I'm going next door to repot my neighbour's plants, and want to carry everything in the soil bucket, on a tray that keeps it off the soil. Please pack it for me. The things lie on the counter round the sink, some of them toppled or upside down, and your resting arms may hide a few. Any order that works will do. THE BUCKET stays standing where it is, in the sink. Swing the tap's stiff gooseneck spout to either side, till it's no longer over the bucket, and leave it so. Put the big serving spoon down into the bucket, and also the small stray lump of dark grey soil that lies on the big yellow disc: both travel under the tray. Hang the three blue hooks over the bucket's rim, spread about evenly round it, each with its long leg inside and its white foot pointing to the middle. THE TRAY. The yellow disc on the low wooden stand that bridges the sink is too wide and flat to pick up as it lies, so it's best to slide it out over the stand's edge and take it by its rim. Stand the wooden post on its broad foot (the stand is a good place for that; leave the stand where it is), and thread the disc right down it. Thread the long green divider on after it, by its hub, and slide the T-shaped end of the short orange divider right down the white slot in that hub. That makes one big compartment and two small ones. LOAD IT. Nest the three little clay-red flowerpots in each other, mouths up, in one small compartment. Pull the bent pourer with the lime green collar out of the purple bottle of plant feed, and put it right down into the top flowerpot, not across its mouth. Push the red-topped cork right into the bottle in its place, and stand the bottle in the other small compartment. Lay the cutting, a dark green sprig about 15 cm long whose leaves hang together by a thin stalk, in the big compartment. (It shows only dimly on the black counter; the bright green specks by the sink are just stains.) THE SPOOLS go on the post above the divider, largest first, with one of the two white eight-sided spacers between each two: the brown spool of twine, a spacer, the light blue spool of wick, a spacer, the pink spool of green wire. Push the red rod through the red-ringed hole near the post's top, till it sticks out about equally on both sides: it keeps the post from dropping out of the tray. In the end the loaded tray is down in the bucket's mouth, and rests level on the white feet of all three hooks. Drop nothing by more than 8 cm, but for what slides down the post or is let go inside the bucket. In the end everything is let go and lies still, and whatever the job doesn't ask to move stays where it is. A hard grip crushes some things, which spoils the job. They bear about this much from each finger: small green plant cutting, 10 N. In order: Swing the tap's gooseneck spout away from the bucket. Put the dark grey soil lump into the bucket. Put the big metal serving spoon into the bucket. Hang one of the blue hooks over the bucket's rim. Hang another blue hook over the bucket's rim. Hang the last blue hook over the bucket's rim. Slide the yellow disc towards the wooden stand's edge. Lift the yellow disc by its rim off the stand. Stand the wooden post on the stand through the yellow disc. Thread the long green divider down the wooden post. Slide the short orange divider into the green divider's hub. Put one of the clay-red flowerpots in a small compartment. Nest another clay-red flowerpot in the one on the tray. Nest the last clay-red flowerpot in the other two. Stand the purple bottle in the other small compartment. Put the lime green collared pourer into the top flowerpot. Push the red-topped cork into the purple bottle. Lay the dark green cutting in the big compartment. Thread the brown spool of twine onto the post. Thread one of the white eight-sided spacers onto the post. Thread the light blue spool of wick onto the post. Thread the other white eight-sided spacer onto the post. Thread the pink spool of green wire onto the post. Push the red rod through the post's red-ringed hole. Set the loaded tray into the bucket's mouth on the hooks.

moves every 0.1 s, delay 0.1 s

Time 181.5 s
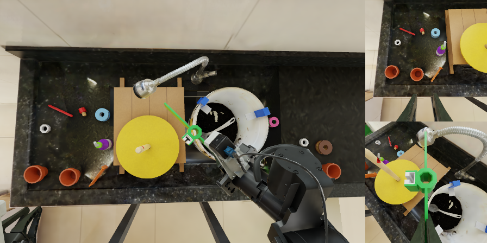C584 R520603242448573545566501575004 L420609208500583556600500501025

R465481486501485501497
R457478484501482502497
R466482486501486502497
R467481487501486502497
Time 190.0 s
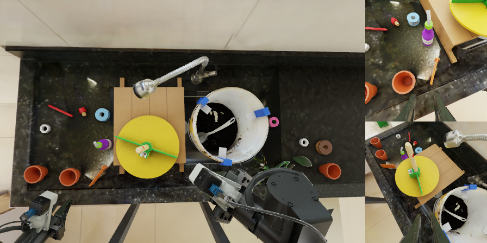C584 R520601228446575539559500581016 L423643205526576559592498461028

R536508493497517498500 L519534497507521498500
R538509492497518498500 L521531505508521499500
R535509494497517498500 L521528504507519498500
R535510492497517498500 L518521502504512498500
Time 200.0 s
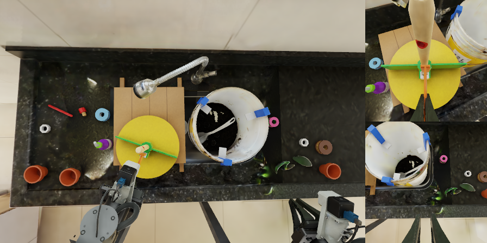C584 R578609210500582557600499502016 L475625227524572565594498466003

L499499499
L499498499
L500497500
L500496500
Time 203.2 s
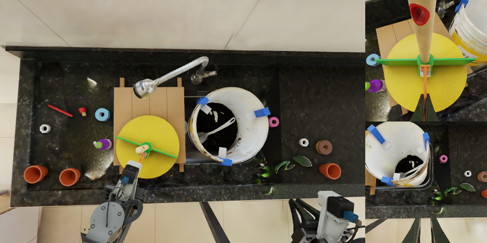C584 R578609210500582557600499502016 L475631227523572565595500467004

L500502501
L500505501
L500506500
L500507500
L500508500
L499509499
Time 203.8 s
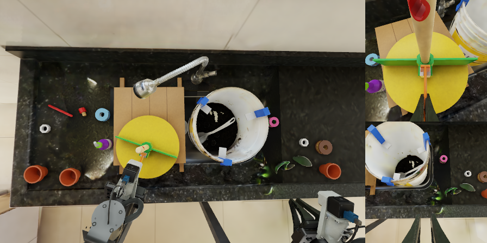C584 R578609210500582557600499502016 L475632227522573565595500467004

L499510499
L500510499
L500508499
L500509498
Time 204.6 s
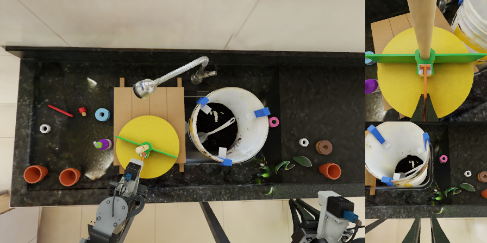C584 R578609210500582557600499502016 L475637227522573565595500467004

L500508498
L499506498
L499503499
L499502499
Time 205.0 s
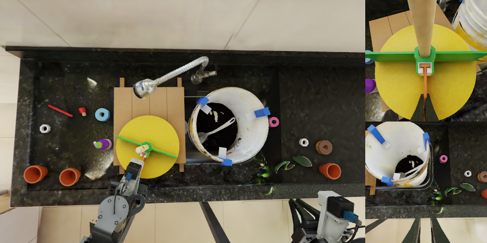C584 R578609210500582557600499502016 L475639227522573565595500467004

L500502499
L500503499
L500502499
hold
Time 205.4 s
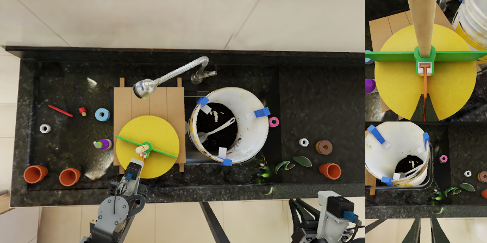C584 R578609210500582557600499502016 L475639227523572565595500467004

L500501500500500500514
L500501499500500500514
L500501499500500500510
hold
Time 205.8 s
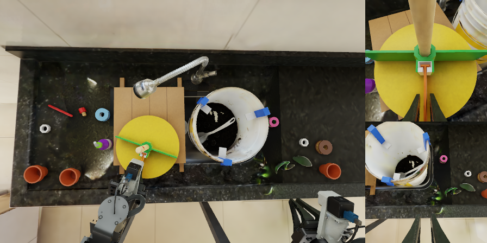C584 R578609210500582557600499502016 L475640226522573565595500467016

hold
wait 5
L497490491
L494480481
L479464481500497499500
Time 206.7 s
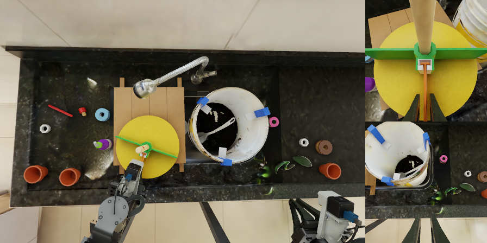C584 R578609210500582557600499502016 L474639223522575563595500467016

L467450490502494497500
L459457498501492497500
L460463506501492497500
L462470506500493498500
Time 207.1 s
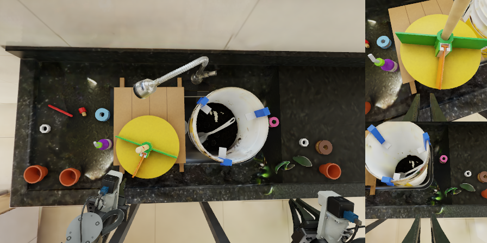C584 R578609210500582557600499502016 L460631219515578561598497479016

L477476506502497499500
L477480506502497499540
L471485503499495499540
L461489502497493499539
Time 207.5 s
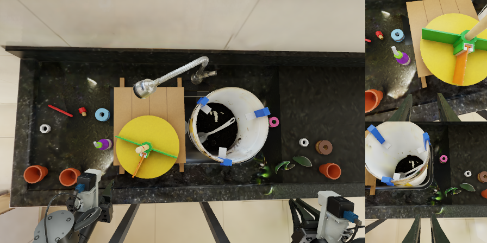C584 R578609210500582557600499502016 L450630218511582557599495488056

L473488505500496500521
L473492504499497500509
L469496502498496500500
L461498501497494499500
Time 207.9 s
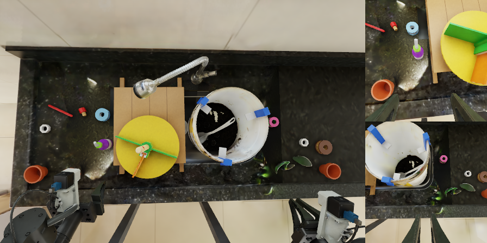C584 R578609210500582557600499502016 L439631217506584553600494499076

L473495503499497500500
L473495504499497500500
L469496503498496500500
L460499502496494500500
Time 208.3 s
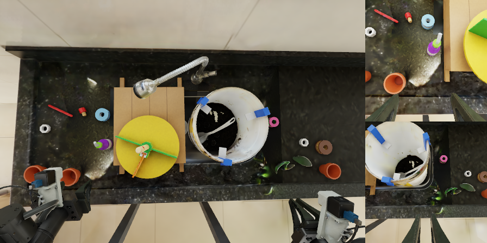C584 R578609210500582557600499502016 L428634216502587549599493508076

L472497503498497501500
L471496504498497502500
L466496502497495502500
L457499501496493503500
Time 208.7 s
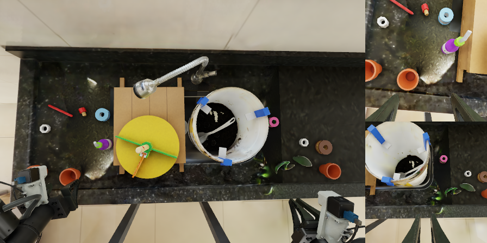C584 R578609210500582557600499502016 L418637215499590543598493517076

L464498501497495503500
L464499501497495503500
L459499500496494503500
L453501499495492503500
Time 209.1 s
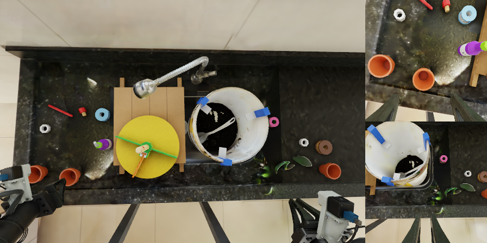C584 R578609210500582557600499502016 L407640214496592538596494526076

L465499500496495503500
L465499500496495503500
L461500499495494502500
L452502498494492502500
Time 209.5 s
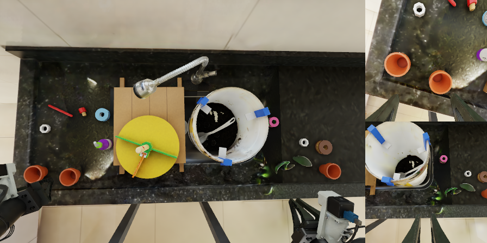C584 R578609210500582557600499502016 L396643213493595531593495535076

L465500499496495502500
L468501502498496503500
L470502504498496503500
L469505504498495503500
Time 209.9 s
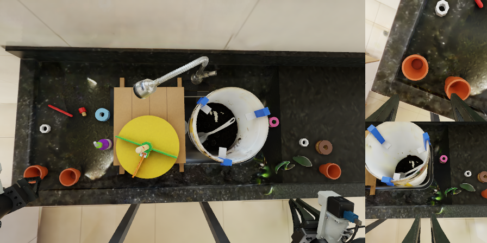C584 R578609210500582557600499502016 L386646213491596526590497543076

L471504504499495503500
L478499504500497503500
L486498505500499503500
L492499506
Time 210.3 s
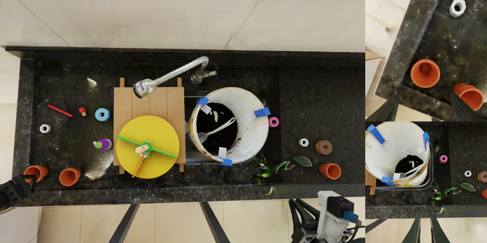C584 R578609210500582557600499502016 L382649212490597523589498546076

L494502506
L497503505500501501500
L500505502
L502507501498501500500
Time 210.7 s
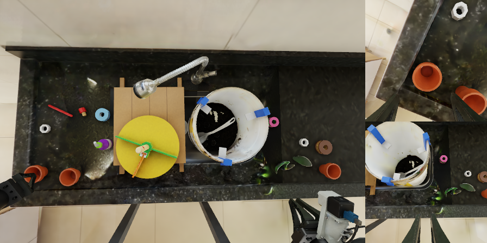C584 R578609210500582557600499502016 L381650213489596524589499546076

L503508501
L504508501
L504506500
L503504500
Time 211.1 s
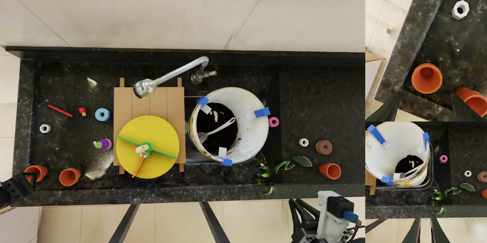C584 R578609210500582557600499502016 L381651214489596524589499546076

L503503500
L503503500
L503503500
L502503500
L501503499
L501502499
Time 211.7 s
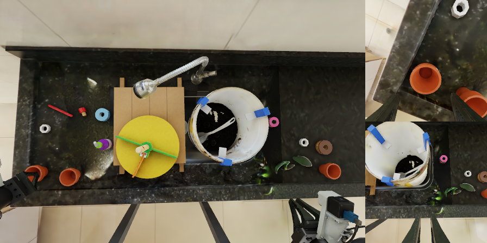C584 R578609210500582557600499502016 L381652214489597523589500545076

hold
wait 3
L499508502
L498515504
L499516503499501499500
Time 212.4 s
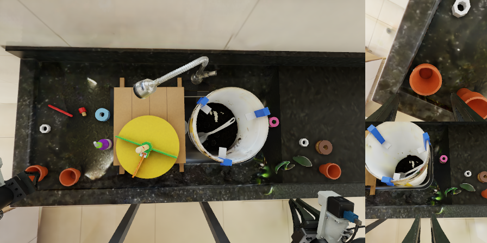C584 R578609210500582557600499502016 L381654215488597523589500545076

L500514501
L498511503
L498509504
L499510502
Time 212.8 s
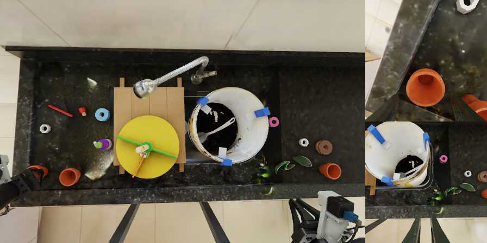C584 R578609210500582557600499502016 L381659215489597522589500545076

L499508502
L499508502
L499508503
L499507502
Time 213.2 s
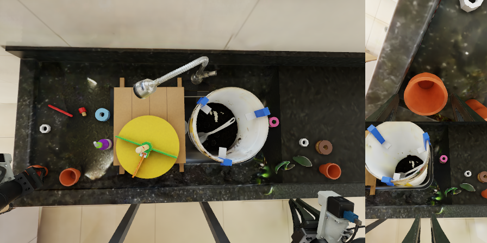C584 R578609210500582557600499502016 L380662216489597522589500545076

L500504501
hold
hold
hold
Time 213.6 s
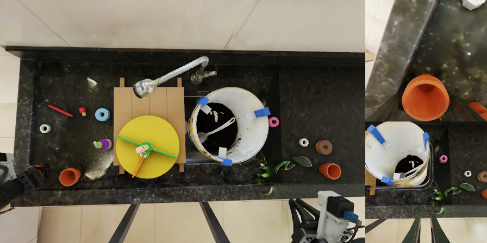C584 R578609210500582557600499502016 L380663216490597521589500545076

L500500501501501500460
L500500501501501500460
L500500501500500500460
L500500500500500500460
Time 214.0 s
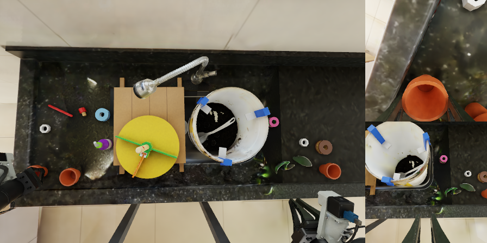C584 R578609210500582557600499502016 L380663216489597522589500545059

L500500500500500500460
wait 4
L497478504502500501490
L495456507504500503490
L507451509503502503490
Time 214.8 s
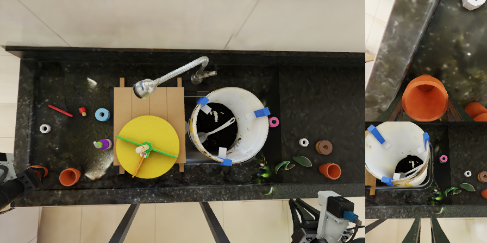C584 R578609210500582557600499502016 L382662214492598518589499545059

L516450514505505505490
L520456515505505505490
L525464513504506504490
L529469511503506504490
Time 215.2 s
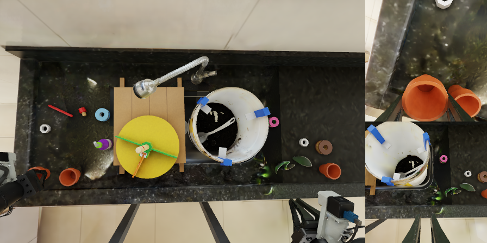C584 R578609210500582557600499502016 L390653217493598520593499538059

L531471510503507504490
L534471509503507503490
L534471508503507502490
L535471509503507502490
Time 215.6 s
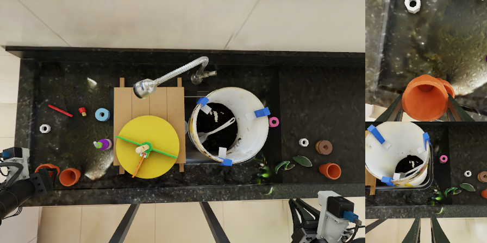C584 R578609210500582557600499502016 L403647220494598521596500527059

L534470512504507502490
L532468514505506502490
L530464517507506502490
L520464517508504503490
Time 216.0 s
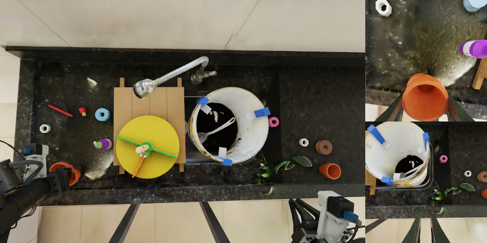C584 R578609210500582557600499502016 L416644222497598520599500516059

L522462519508504503490
L527462518508505502490
L533462519508507501490
L522466516508504501490
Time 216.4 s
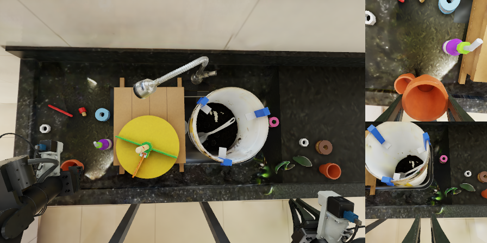C584 R578609210500582557600499502016 L426639225498598521600500507059

L524468516507504501490
L529469515505505500490
L537470517505507500490
L537470519505508499490
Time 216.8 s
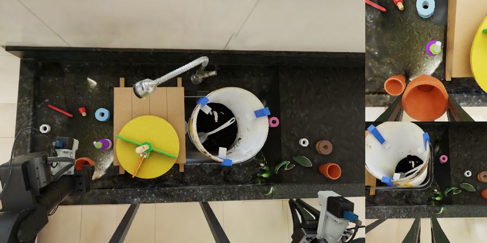C584 R578609210500582557600499502016 L437635227501598522600500498059

L537471517504507499490
L537473517504507499490
L526479513504504499490
L525480512503505499490
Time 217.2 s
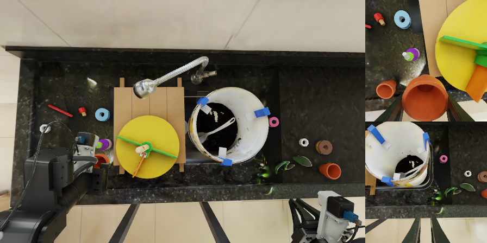C584 R578609210500582557600499502016 L450629230504597523599499487059

L527479512502506500490
L532477515503508499490
L527479513504506499490
L518489510503504499490
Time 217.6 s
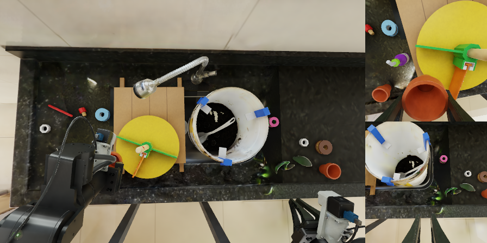C584 R578609210500582557600499502016 L459626232506597522598499478059

L513498508502502500490
L511503507
L510502508503501499490
L507501506
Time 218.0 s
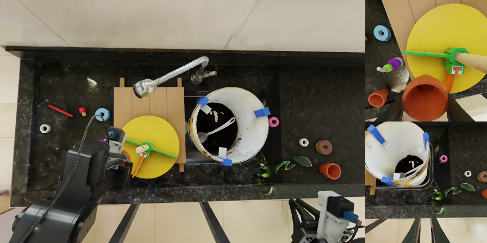C584 R578609210500582557600499502016 L464627234507597523597499475059

L504503502501500500490
L502506500
L501508500
L500508500
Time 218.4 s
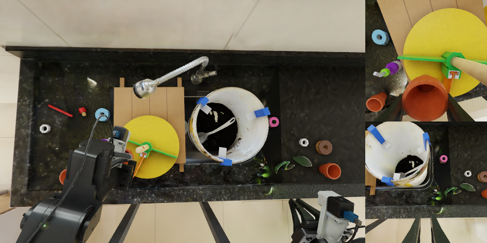C584 R578609210500582557600499502016 L465629234507597524597499474059

L499507500
L499504500
hold
hold
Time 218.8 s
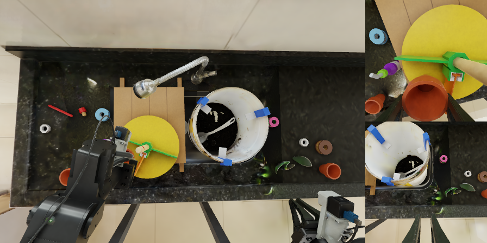C584 R578609210500582557600499502016 L465631234507597524597499474059

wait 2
L500502500
L500505500500501500490
L500506500
L500507500
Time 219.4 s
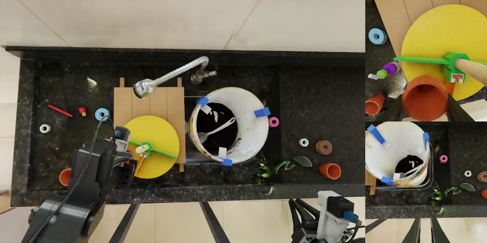C584 R578609210500582557600499502016 L465632234507597524597499475059

L500508500
L500507499
L500508499
L500508499
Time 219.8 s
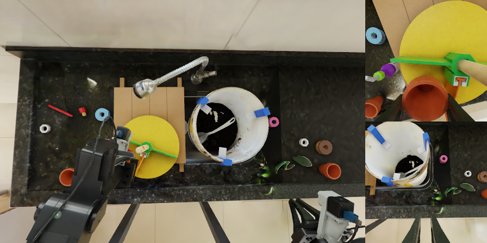C584 R578609210500582557600499502016 L465634234507597524597499475059

L500507499
L500504499
hold
hold
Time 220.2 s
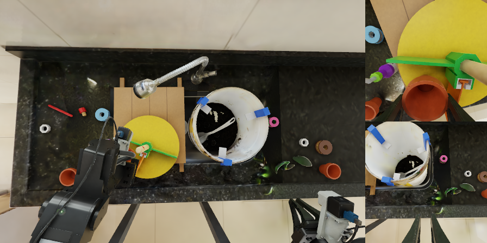C584 R578609210500582557600499502016 L465636234507597524597499475059

hold
L500500500500501501514
L500500500500501501510
L500500500500501501508
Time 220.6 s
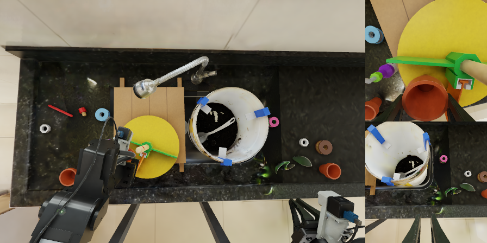C584 R578609210500582557600499502016 L465636234507597524597499475070

hold
hold
hold
hold
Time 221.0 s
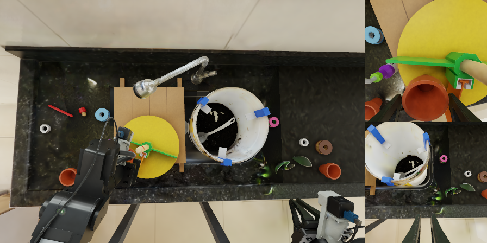C584 R578609210500582557600499502016 L465636234507597524597500474069

hold
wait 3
L495478500502499499500
L489456499504497499500
L479456494505494499500
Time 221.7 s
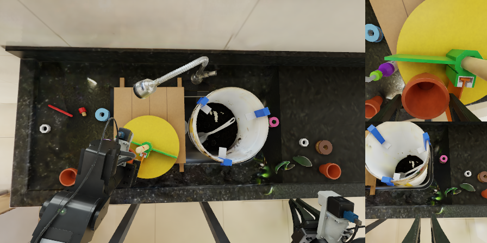C584 R578609210500582557600499502016 L464636231505598518596500474069

L471460492508492498500
L464470486505490499500
L459484481503489499500
L458492481502488498500
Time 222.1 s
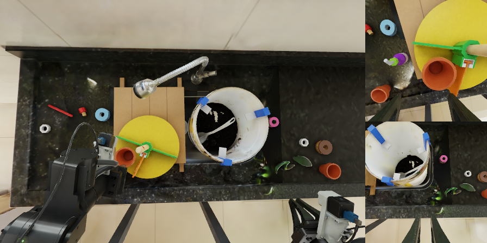C584 R578609210500582557600499502016 L455627228504597523598500482069

L459493484504488497500
L460494486505488498508
L460497485505489499508
L460501483504489499500
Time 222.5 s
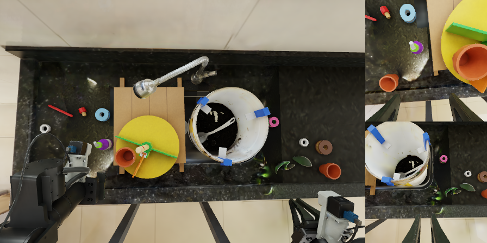C584 R578609210500582557600499502016 L441629224501597524600500495076

L471498487503492499500
L473501487503492499500
L471505486504491499500
L465510481503488499500
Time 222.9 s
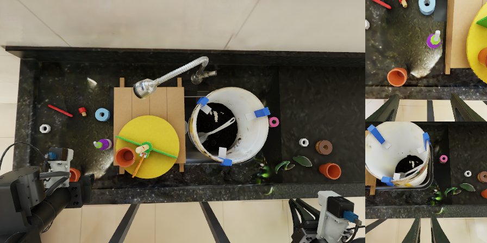C584 R578609210500582557600499502016 L431633220498597524600501505076

L474505485503491499500
L477507487503492499500
L474510488503491499500
L470516484502490499500
